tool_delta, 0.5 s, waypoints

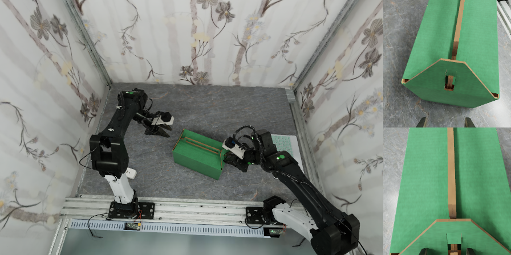R 153 804 319, -69 68 25, 40 6 92, 32. L -105 783 431, 75 63 -20, -26 0 -97, 32. Camera 974, 0 86 50, 100 0 0

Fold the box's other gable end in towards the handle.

R517506500496507496501 L500500500500500500501
